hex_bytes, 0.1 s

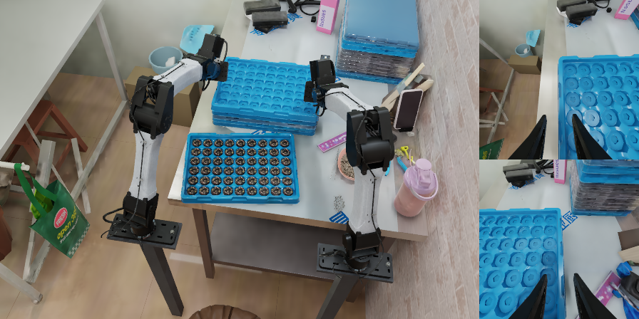R 260 939 1002, 14 65 75, 99 -1 -17, 39. L -88 938 1105, 11 69 72, 99 1 -17, 38. Camera 1088, -1 79 61, 100 1 0

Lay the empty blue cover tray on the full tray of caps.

7E97FE8408017F87FD98E7EA80483F800800800985
